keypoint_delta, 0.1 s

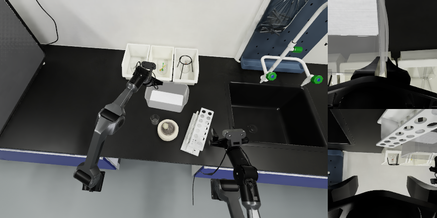R 280 717 301, -6 40 91, -100 1 -7, 84. L -71 821 649, 12 85 52, -98 2 20, 7. Camera 922, 2 87 50, 100 -2 0

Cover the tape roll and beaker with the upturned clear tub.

R505498506513494499503492508 L500500500507500499493500501
